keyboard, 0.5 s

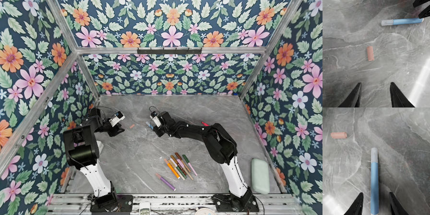R -36 856 531, -48 74 48, 73 2 69, 42. L -262 831 516, 57 72 39, 58 -3 -81, 41. Camera 903, -1 77 64, 100 1 0

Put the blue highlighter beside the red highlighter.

R> a3 f16 q1 x7 L> f1
